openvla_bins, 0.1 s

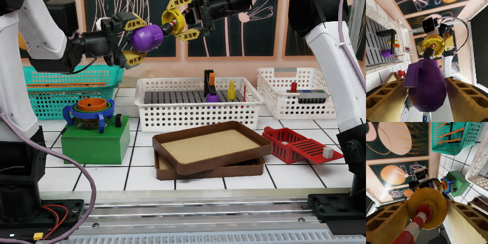R -20 -249 950, -94 32 -12, 26 90 36, 61. L -95 -193 894, 92 -19 33, 3 -84 -54, 62. Camera 403, 0 -93 -37

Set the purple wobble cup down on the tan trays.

128 128 128 128 128 128 134 138 140 127 100 130 135 131
